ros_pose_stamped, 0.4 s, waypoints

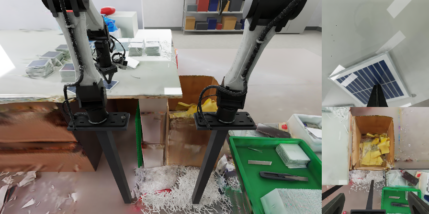R 272 -272 1104, 47 -1 -88, 1 -100 1, 92. L 275 265 800, 1 5 -100, -72 -69 -4, 0. Camera -413 4 1205, 77 0 -64, 0 -100 0
right_pose: {position: {x: 0.2718, y: -0.2717, z: 1.1039}, orientation: {x: 0.970, y: 0.008, z: 0.244, w: 0.005}}
right_gripper: {position: 0.0921}
left_pose: {position: {x: 0.2752, y: 0.2651, z: 0.8002}, orientation: {x: -0.920, y: 0.392, z: 0.005, w: 0.024}}
left_gripper: {position: 0.0000}

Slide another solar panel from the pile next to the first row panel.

right_pose: {position: {x: 0.2718, y: -0.2717, z: 1.1039}, orientation: {x: 0.970, y: 0.008, z: 0.244, w: 0.004}}
right_gripper: {position: 0.0930}
left_pose: {position: {x: 0.2857, y: 0.2633, z: 0.7936}, orientation: {x: -0.922, y: 0.386, z: -0.012, w: 0.034}}
